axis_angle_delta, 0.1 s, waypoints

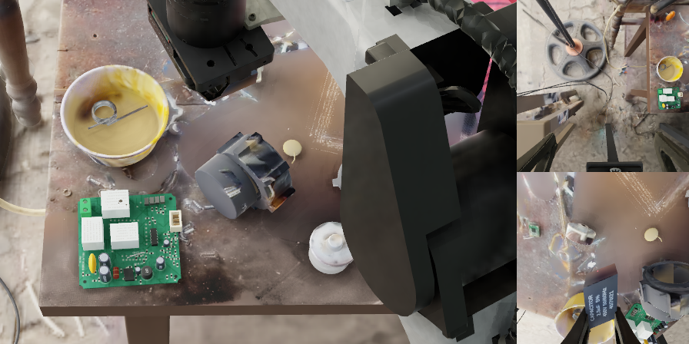R 397 -42 76, 2 -3 -100, -90 -44 -1, 24. L 275 269 305, 46 -1 -89, 0 -100 1, 93. Camera 1 -12 712, 44 -10 -89, -4 -99 9

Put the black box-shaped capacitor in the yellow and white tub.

right position: -2.1 7.4 -0.2; rotation: -0.09 0.30 0.95 4.8; gripper: 1.4
left position: 0.0 0.0 0.0
